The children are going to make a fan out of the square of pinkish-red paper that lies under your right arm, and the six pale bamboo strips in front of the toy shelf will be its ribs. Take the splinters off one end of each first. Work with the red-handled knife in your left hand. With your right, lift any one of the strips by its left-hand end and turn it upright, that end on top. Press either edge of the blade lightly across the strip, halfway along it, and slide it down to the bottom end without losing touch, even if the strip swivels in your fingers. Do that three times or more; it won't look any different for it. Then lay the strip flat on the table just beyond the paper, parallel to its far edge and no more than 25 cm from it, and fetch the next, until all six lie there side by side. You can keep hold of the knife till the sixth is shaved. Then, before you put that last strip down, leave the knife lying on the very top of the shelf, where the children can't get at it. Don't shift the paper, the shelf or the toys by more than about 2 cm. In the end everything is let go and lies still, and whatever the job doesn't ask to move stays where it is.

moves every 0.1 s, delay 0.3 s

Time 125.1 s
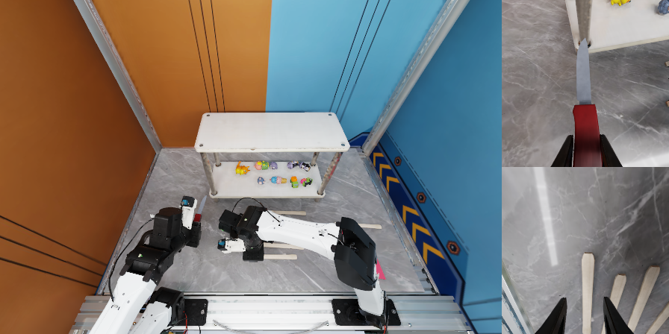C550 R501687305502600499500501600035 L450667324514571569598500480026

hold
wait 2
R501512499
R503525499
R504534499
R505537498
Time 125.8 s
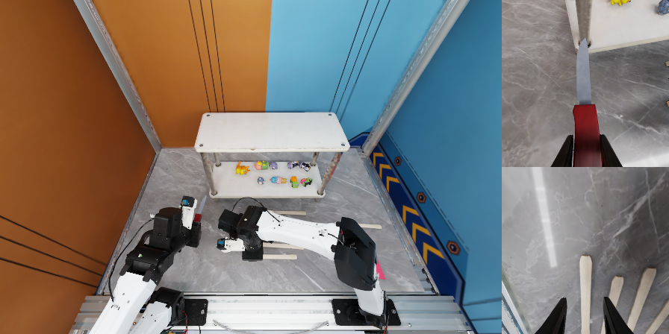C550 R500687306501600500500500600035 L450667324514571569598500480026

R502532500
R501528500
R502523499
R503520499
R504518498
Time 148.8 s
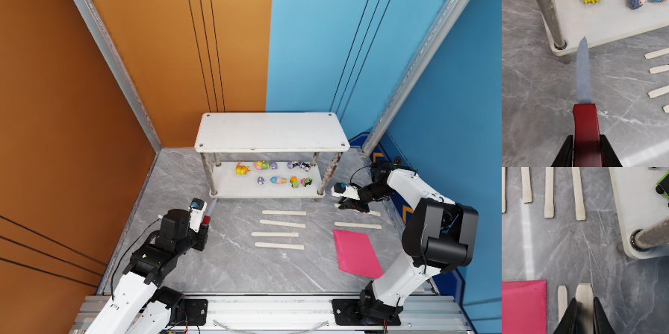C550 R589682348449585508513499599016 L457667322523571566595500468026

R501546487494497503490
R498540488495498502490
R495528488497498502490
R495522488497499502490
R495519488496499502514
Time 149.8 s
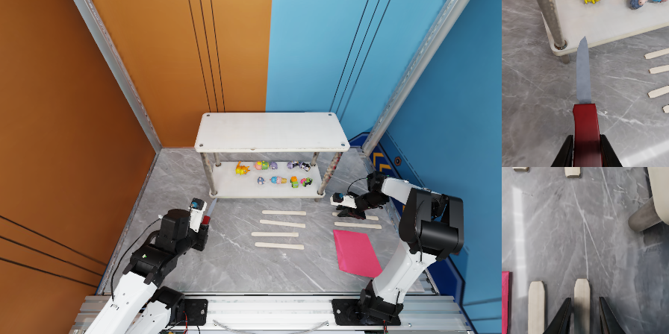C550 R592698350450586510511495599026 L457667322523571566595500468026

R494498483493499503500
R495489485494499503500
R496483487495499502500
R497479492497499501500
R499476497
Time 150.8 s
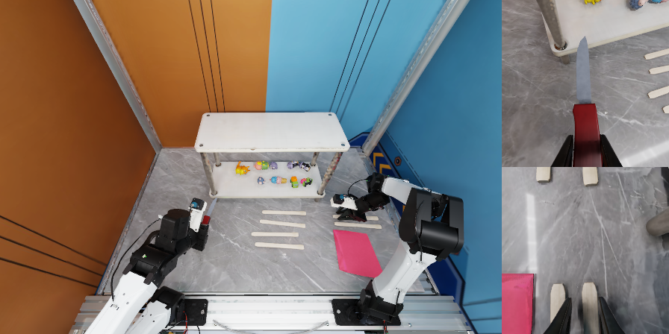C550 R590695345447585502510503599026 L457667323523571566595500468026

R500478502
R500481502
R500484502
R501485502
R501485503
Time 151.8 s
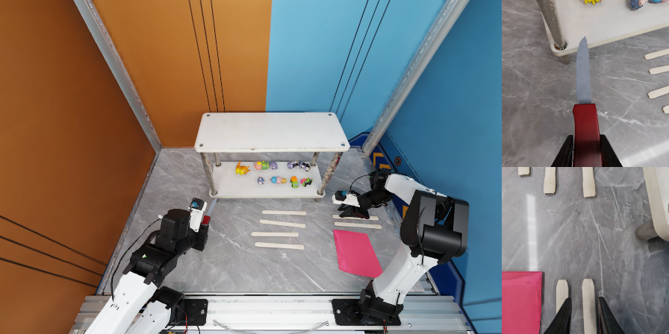C550 R590689346447585504509501600026 L457667323523571566595500468026

hold
hold
hold
R486489487
R472477473500500498500
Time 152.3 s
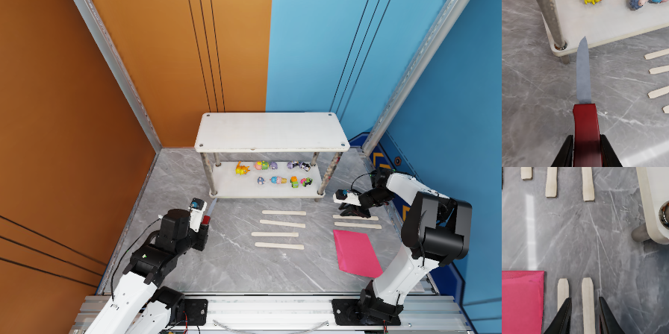C550 R590688346447585504509501600026 L457667323523571566595500468026

R461476467499500496500
R456482469498501495500
R459494473495503495500
R475504481494505496500
R475507488496505494500
R471508492497505493500
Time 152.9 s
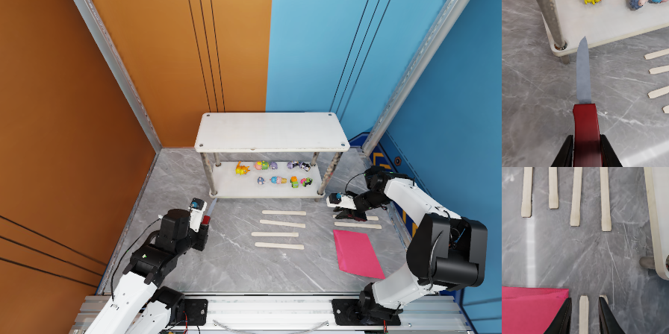C550 R576678336451587504505498600026 L457667323523571566595500468026

R462508490498504491500
R472506494499504493500
R474507496499506492500
R472509497499506491500
R463511494499505490500
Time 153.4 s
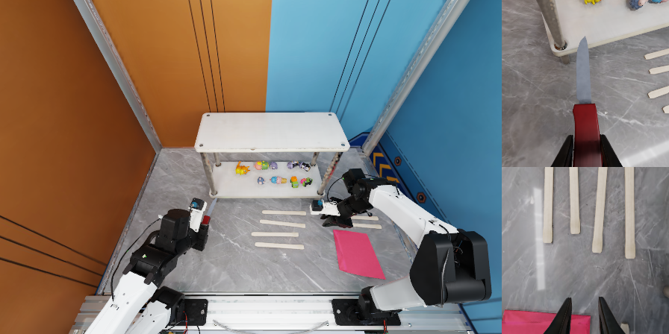C550 R562678329458591500502501600026 L457667323523571566595500468026

R471509496500505493500
R473509499501507492505
R471509500501507491505
R461510498501505490500
R469509502501505493500
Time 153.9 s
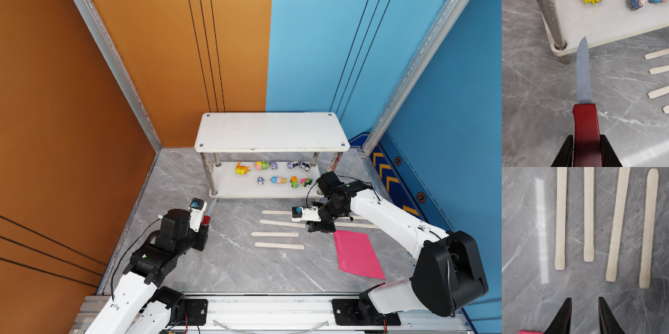C550 R551680325468595499503502600028 L457667323523571566595500468026

R470509504501506493500
R468509503502507492500
R458510501502505491500
R467510499501504493500
R470511499500505492500
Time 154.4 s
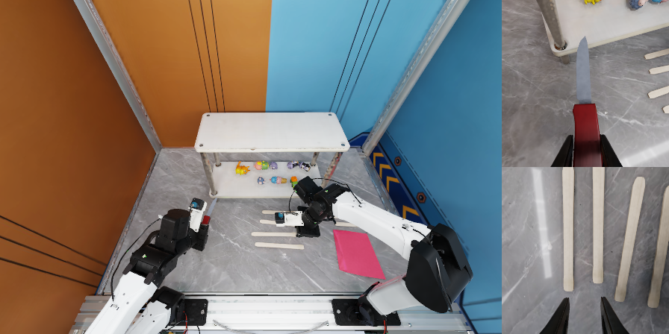C550 R538681322478598499503502600030 L457667323523571566595500468026

R469511498500506491500
R463511497501505490500
R469512495500504492500
R477512496500504492500
R481511498500505493500
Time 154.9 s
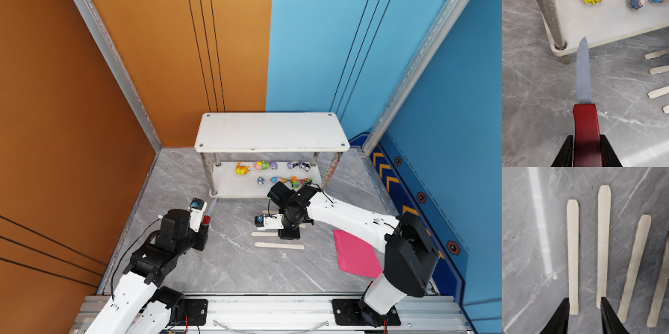C550 R523683320488599499502501600030 L457667323523571566595500468026

R481510500501504493500
R481511497501503494500
R485511497500503495500
R489510499500503495500
R490510500500503496500
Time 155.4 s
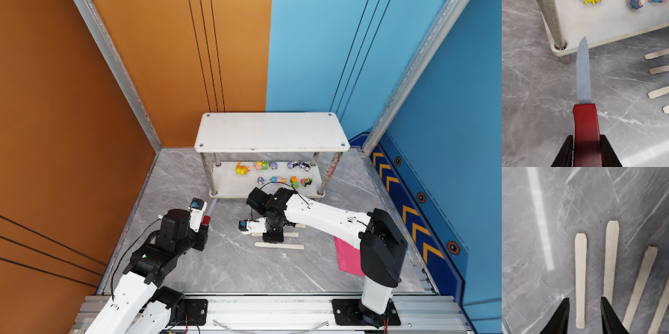C550 R514684318495600499503501600030 L457667323523571566595500468026

R489510500501502496500
R489510499500502496500
R488511498500501496500
R491511499500502497500
R495510500
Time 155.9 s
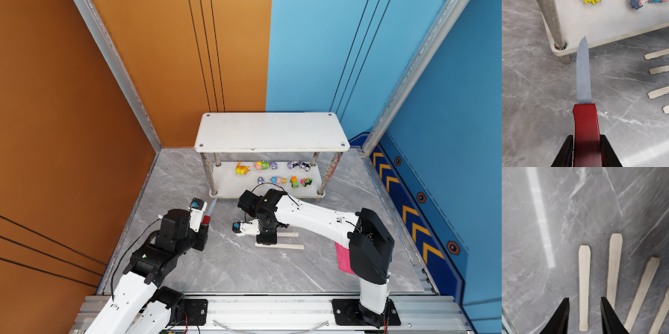C550 R510685317498600499504501600030 L457667323523571566595500468026

R497509500
R497509501
R496509502
R496509502
R496508502
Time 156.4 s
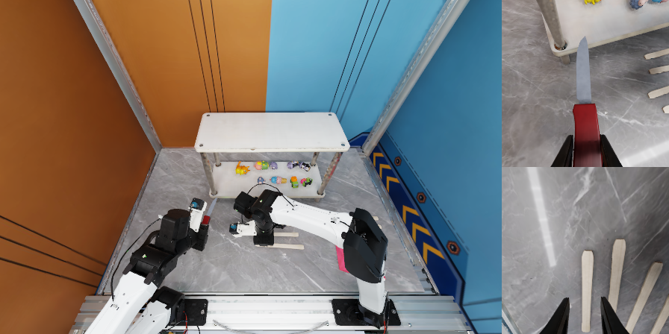C550 R509685316500600498504502600030 L457667323523571566595500468026

R496506502
R496502502
R497500502
R498500501
hold
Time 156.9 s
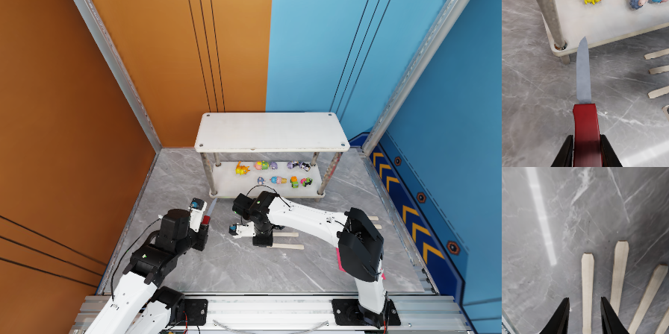C550 R509688316502600498506502600030 L457667323523571566595500468026

hold
hold
hold
hold
R502512499
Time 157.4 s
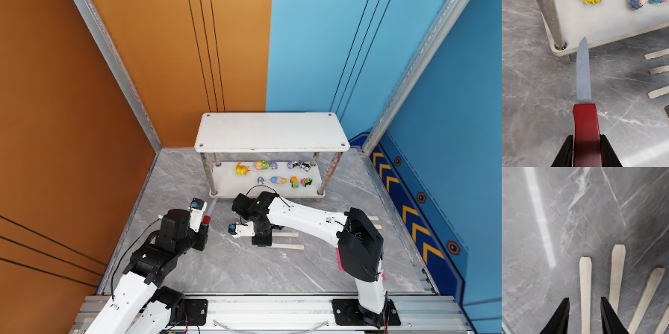C550 R508688317501600499506501600030 L457667323523571566595500468026

R503525499
R504534498
R505537498
R501531500
R500526501
R500521501
R502518500
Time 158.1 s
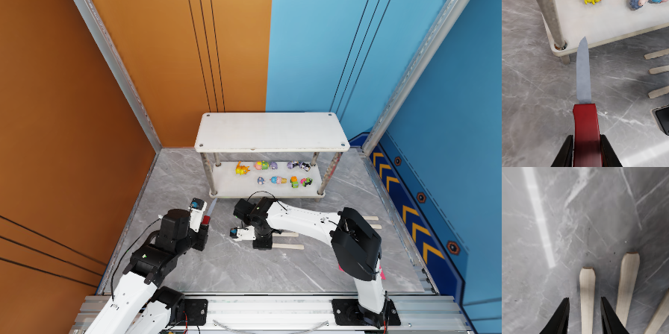C550 R509697316502600499506501600031 L457667323523571566595500468026

R504518499
R504520499
R504520499500499499469
R504520498500499499469
R505520494497499499485
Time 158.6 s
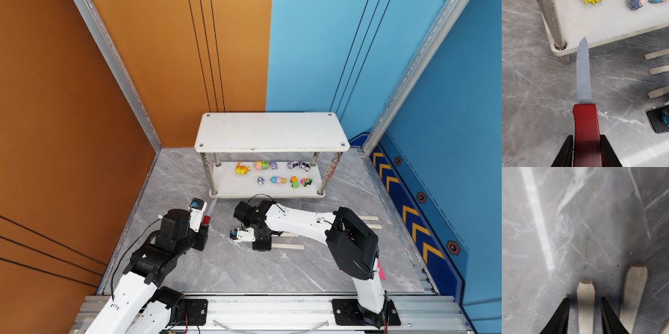C550 R508699316501600499506501600031 L457667323523571566595500468026

R506520494497500498485
R506520493497500498485
R505505494496499498490
R504490495496499498490
R503476495497499498490
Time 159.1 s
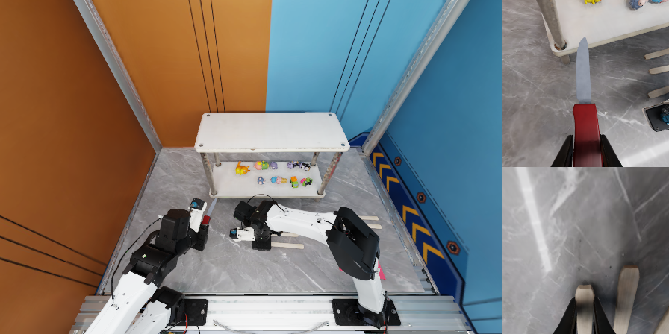C550 R508699318500600502506498600016 L457667323523571566595500468026

R504465499500502505490
R508460502504505512490
R513456503506507517490 L509497501500503500490
R512452507508509521490 L518495502500505500490
R507454512510510523490 L524493504501507500490
R505459512510510523490 L525487508502506499490
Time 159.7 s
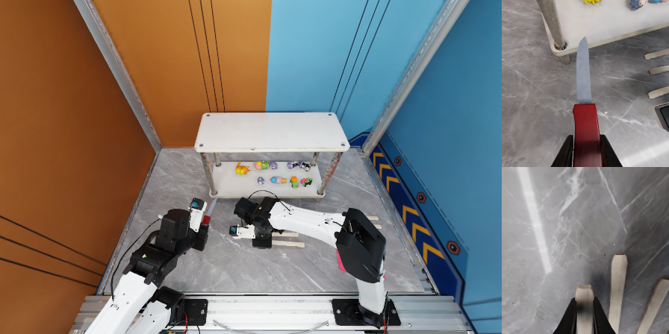C550 R509690317494600504508496600016 L458667322523571566594500467026

R504462511510510523490 L525480511504504498490
R503462512510510524490 L526477513505504498490
R503461514510510525490 L526478512505504498490
R502460515511509526490 L525480512504504498490
R502461515511509526490 L526481511504504498490
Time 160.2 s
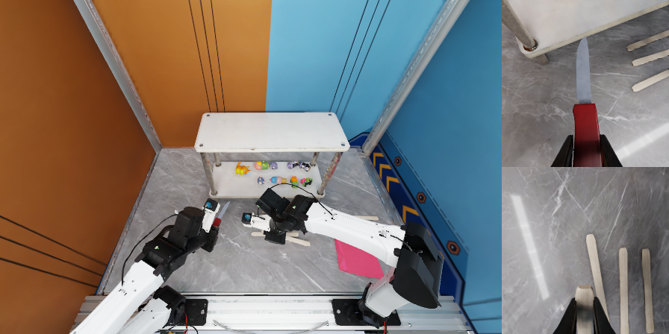C550 R514675320470594519522487597016 L468669322530575559589500455026

R502461514512509526490 L527480511504504497490
R501461514512509526490 L527480511504505497490
R501461515512509526490 L527480512504505497490
R501461516513509527490 L528480512504505497490
R502462516513509527490 L529480510504506497490
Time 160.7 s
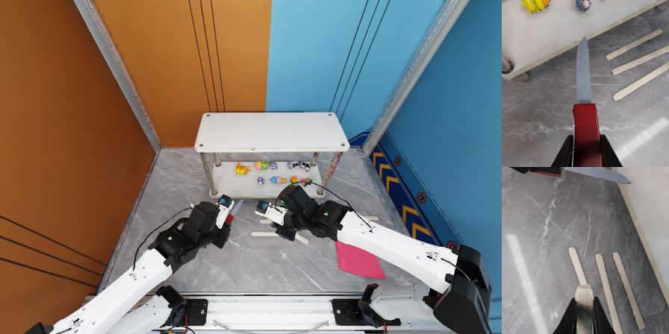C550 R517663324451580534537484591016 L479666324535574557585500447026

R503463515514509527490 L529480510503506497490
R502462516514509528490 L529480510503506498490
R503462516515510528490 L530481510503507498490
R504462517515510529490 L531482508503507497490
R505462517516510529490 L530483508503508497490
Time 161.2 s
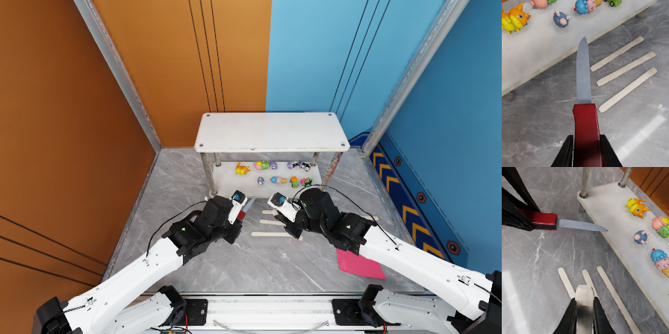C550 R520655328437560550552485584016 L489663326540574554580500440026

R507462517517510529490 L530482508503508498490
R507463516517510528490 L530482508503508498490
R507464515516509526490 L527483506503507497490
R507464514515509523490 L523485505502506497490
R507466511513507518490 L516487504502505498490
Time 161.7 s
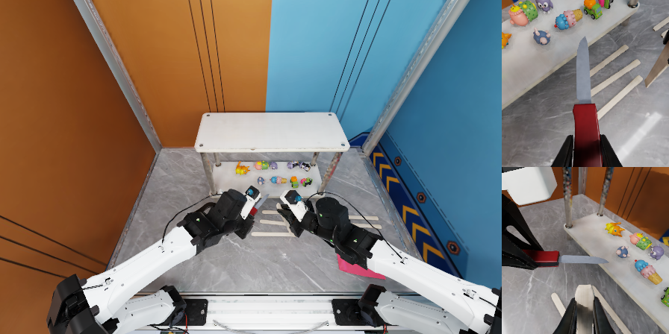C550 R522651331431536562564491576016 L499660329545574551575500433026

R507470509512506516490 L515487505502504498490
R507477507510506514490 L514488504502504498490
R509482507509506513490 L514488503502504498490
R509484507508506513490 L514489503502504498490
R509483507508505513490 L515488504502504498490
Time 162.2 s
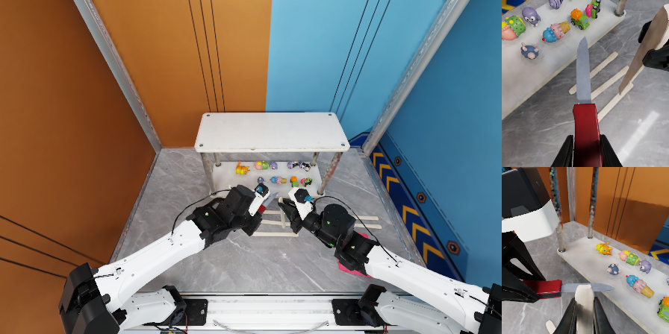C550 R522646334430518570570495571016 L505659330548573549571500430026

R509483506509505512490 L515488504501504498490
R508483505508504510490 L512489504501503498490
R507484503507504508490 L508490502501503498490
R507484503506503507490 L505491501501502498490
R507487502505503506490 L505492501
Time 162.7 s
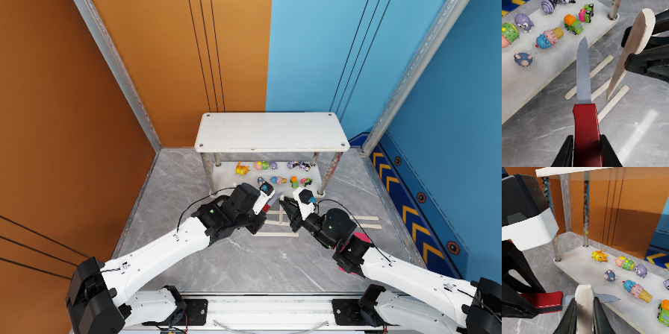C550 R523646336432509573573499568016 L508658330549573547569500428026

R506490501504502505490 L505492502
R505492501503502504490 L505492502
R504492501503501503490 L504492502
R503494501 L503495501
R501497500
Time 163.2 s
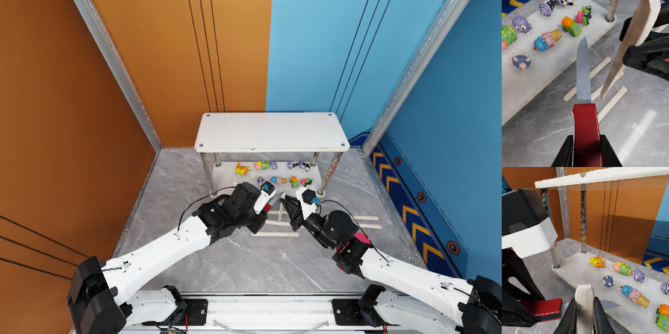C550 R524643336433504574574500567016 L509657330550573547568500427026

R500498499
hold
hold
hold
R499502499
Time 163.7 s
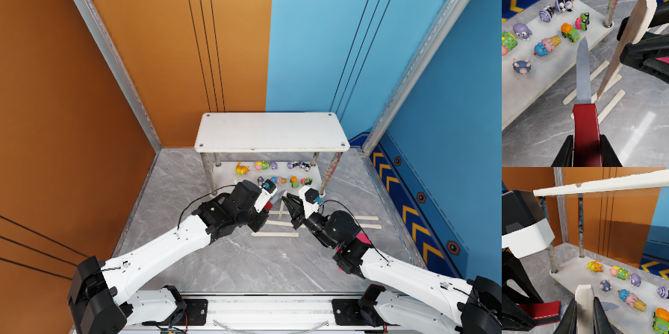C550 R525642337434501575575500566016 L510656331551572547568500427026

R499502499
R499502499
R500502500
R500502500
hold
L504503495500502500490
L507506491500504500490
L510506487500505500490
L511506486500505500490
L508521490500504501490
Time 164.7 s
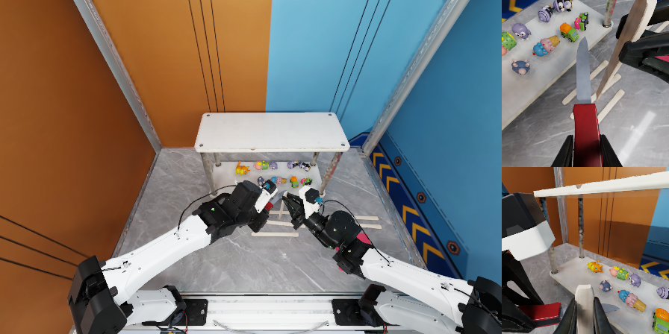C550 R525641337434501575575500566016 L511655330552572546567500425026

L505536493
L505549492499503500490
R499495500 L504543492499503501490
R499492500 L504543491498504500490
R499492500 L507541492500504499490
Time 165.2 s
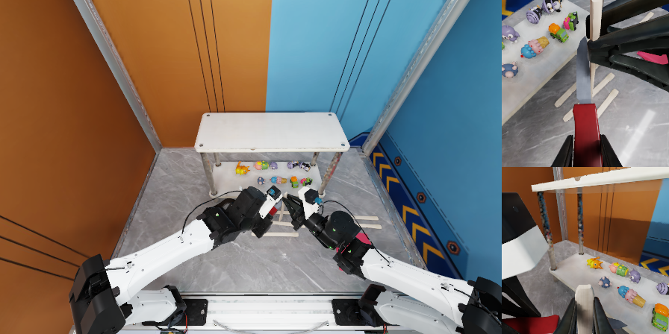C550 R526644337434504575575500566016 L514661327554571546564501423026

R499492500 L507548490499504499490
R499493500 L506540490499504500490
R499494501 L506538491499504499490
R500496501 L507537492500504498490
R500497501 L507545491500504498490
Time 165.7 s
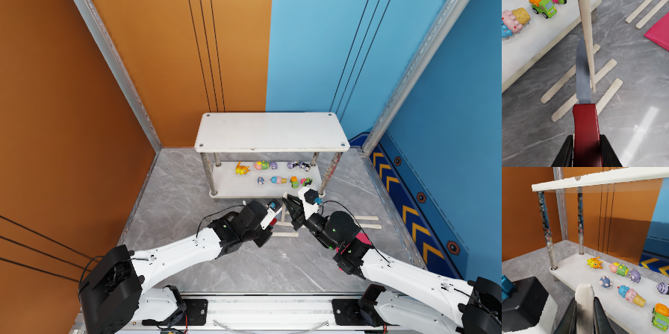C550 R525643337434503575575500566016 L515678325553573543562501422026

L504538491500503499490
L494512503500499499490
L486484517502494497490
R499502501 L486478518502494497490
R499500500 L487466516502495497490
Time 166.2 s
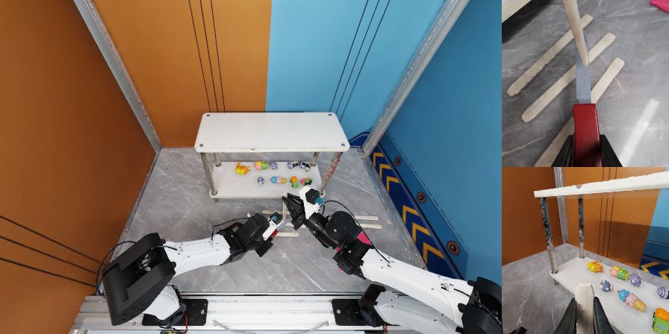C550 R525641337434500575575500566016 L516692322554574540559500419026

R500498500500500500490 L491459509501497498490
R500498501500501500490 L490455506
R501499500 L490467503
R501497500501501501490 L489470500498499502490
R501496500502500501490 L488473496497499504490
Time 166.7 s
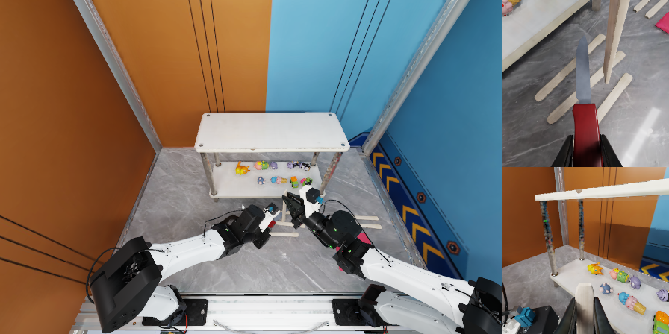C550 R525640337434499575575500566016 L514678328555570545563500423026

R501494500502500502490 L489464497497499504490
R501495500 L490469498
R501495500502501502490 L490468497
R501494499502500502490 L488471494498498503490
R501492500503501503490 L489464494498498503490
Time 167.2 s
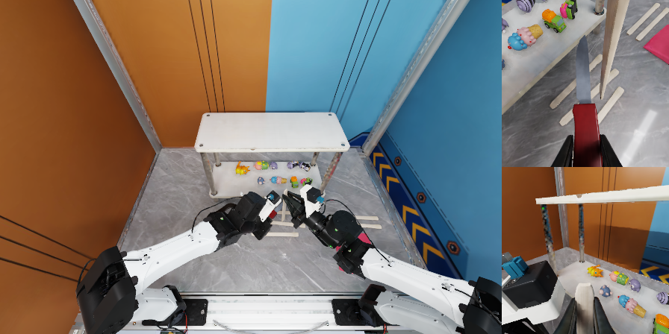C550 R525639337434497575575500566016 L515663330555570546564500423026

R502495500 L491470495
R501497500 L495483490499500501490
L499499484498502503490
R501502500 L500520484497502503490
R501503500 L499533488
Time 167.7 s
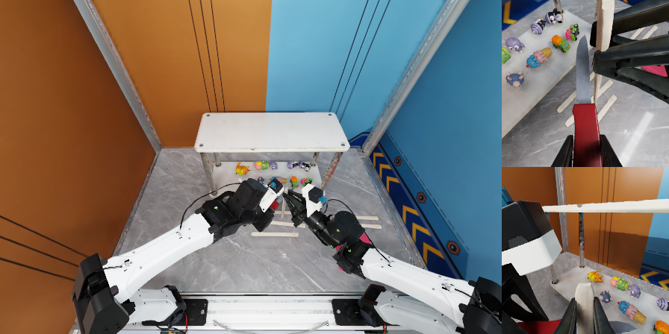C550 R525636337434493575575500566016 L514650329556569546563500423026

R501503500 L500547488497503501490
L500542488497503501490
L503538489498503500490
R500502500 L508536492500504498490
R500502499 L508546490500504499490
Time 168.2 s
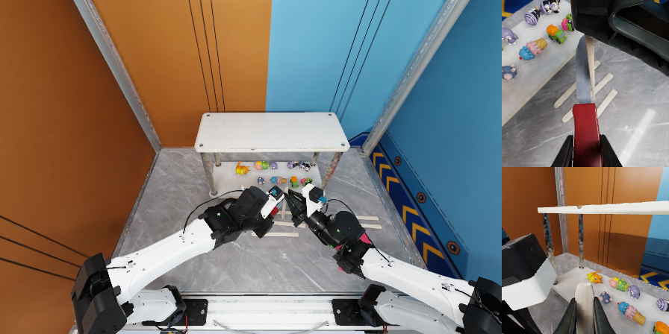C550 R525636337434492575575500566016 L514661326553573544563501422026

R500502499 L506542490498504500490
R499502499 L506541490499504500490
R499503499 L507538493500503498490
R500503499 L507544492501504498490
R500503499 L505537492500503499490
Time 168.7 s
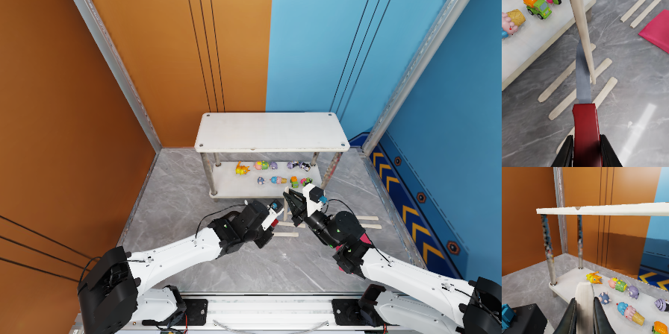C550 R526635337435492576576500565016 L516674324554573542561501421026

R500504500 L495512504500499498490
R500504500 L487485518502494497490
R500504500 L486478519502493497490
R500500500 L487466516502494498490
R500498500501500500490 L491458510501497498490
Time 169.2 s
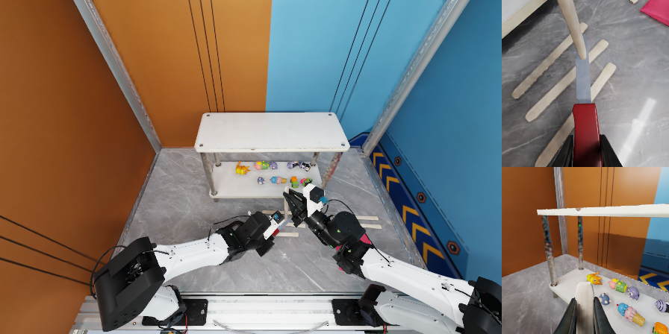C550 R526635337435492575576500565016 L516686322554574540559500419026

R500495500502500501490 L489454507
R500495500 L488467504
R501493500502500502490 L488471499498499502490
R501493500502500502490 L488472496497499504490
R501492499503500502490 L489464497498499503490
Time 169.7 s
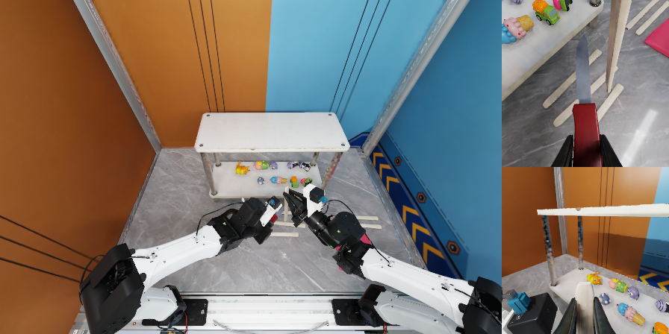C550 R526635337435491575576500565016 L515668329556569546563500422026

R501493500502500502490 L490469498
R501492500503500502490 L490468496
R501492499503500502490 L489469495498498503490
R501491499503500502490 L491462495498498503490
R501493499502500502490 L492471496498498502490
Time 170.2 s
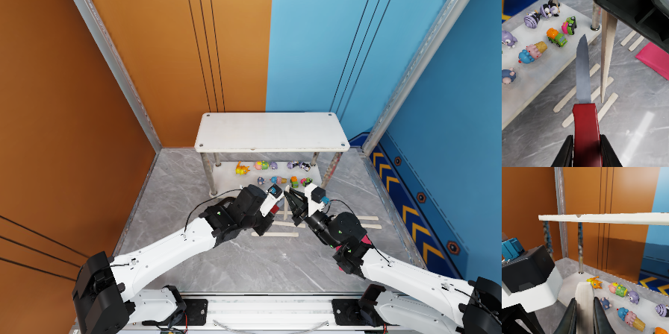C550 R526633337435488575576500565016 L515656329556570545563500422026

R501495500 L495489490498500503490
R501496500 L499507484496502504490
R501497500 L500525484497502504490
R501497500 L500536489498501503490
R501497500 L501550488497502502490
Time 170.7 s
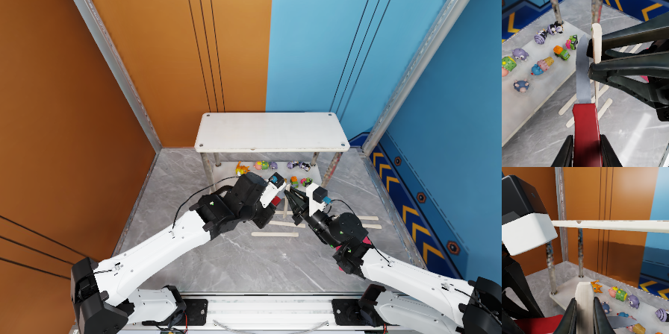C550 R526631337435485575576500565016 L515644328556570545562500422026

R500495500 L500541489497503501490
R500495500 L503536491499503499490
R500495500 L507533493501503497490
R500496500 L508541492501503498490
R500496500 L507534492500503499490
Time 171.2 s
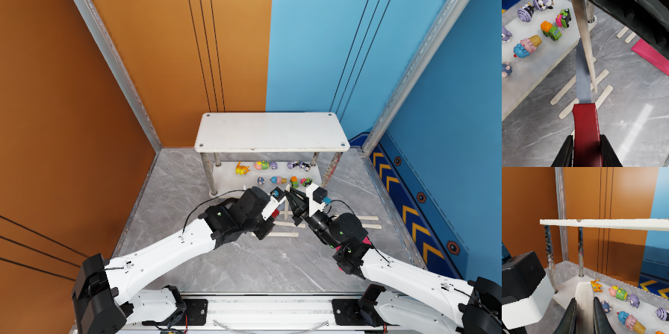C550 R526632337435485575576500565016 L515658325553573542561501421026

R500496500 L507536493500503499490
R500496500 L508539493500503498490
R500496500 L507548490499504499490
R500496500 L506539491499504499490
R500496500 L496512504500499498490
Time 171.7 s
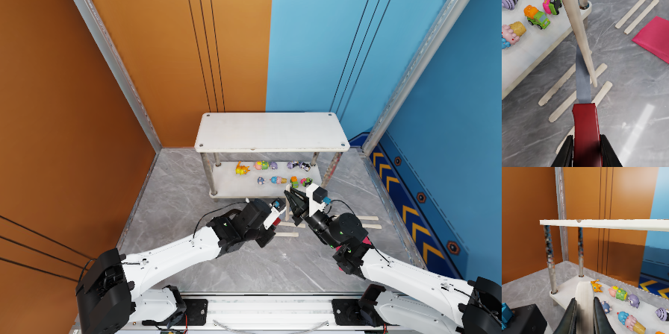C550 R526632337435485575576500565016 L517671323555572542560501420026

R500497500 L487486517501494497490
L486479519502494497490
R500498500501500500490 L487466516502495498490
R501496500502500501490 L490458509502497498490
R501495500 L490453506
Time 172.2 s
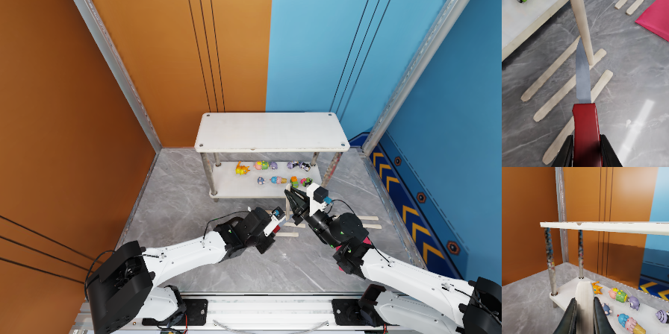C550 R526630336435484575576500565016 L516678324554573541560500420026

R501496500 L489467503
R501496500502500501490 L488470500
R501494499503500502490 L488472497497499503490
R501493499503500502490 L489463497497499503490
R501496500 L490469498
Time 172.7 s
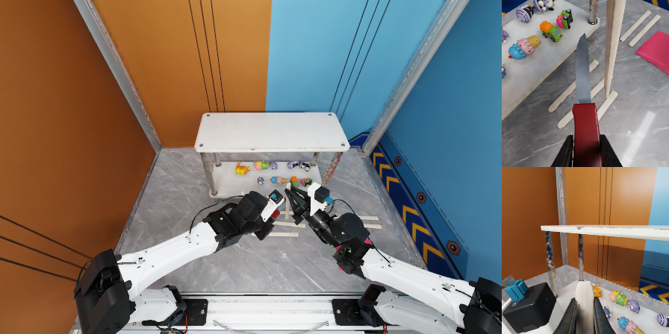C550 R526629336436482574576500565016 L516662328556569545562500422026

R501497500502500501490 L489470496498498502490
R501497500 L488472494497498503490
R501496499502500501490 L490463495498498503490
R501498500 L492472497498498502490
L496491491497500503490
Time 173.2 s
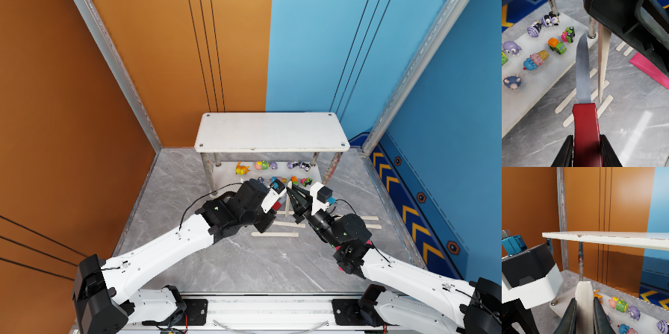C550 R526626336436477574576500565016 L515648328556570544562500422026

L500511485496502505490
L501529485496502505490
L502541489497502503490
L503555488496503503490
L502544488496503502490
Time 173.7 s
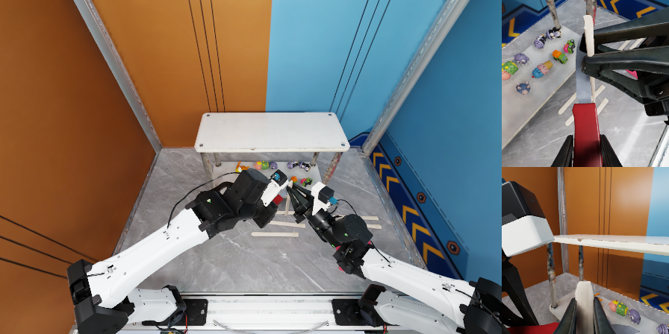C550 R527625336437476573576500565016 L516638327556569546562501422026

L505535489499504499490
L509533490500504497490
L509543488500505498490
L508534488499505498490
L509535487499506498490
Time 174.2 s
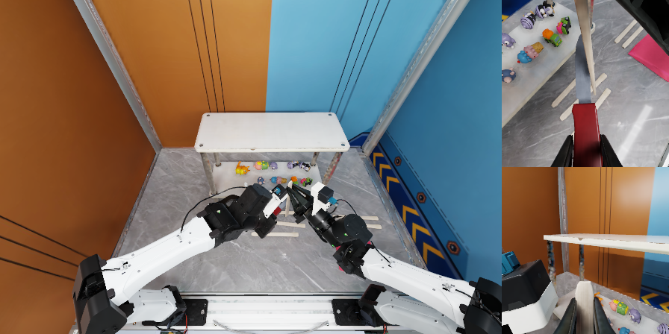C550 R526625336436476573575500566016 L516655324554572543561502421026

L510538487499506499490
L510545485498507500490
L509544484497507501490
L502527490497504500490
L497510497
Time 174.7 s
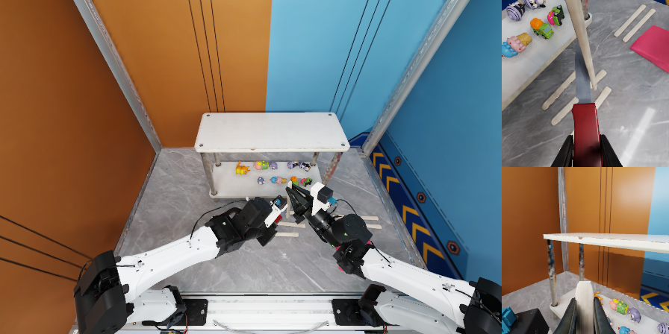C550 R526626336436477573575500566016 L518667323556570544560502420026

R499503500 L493498504499499499490
R499505501 L492495506500498499490
R499506501 L490493507500497499490
R500506502 L490491507500497499490
R499506501 L491489507501497499490
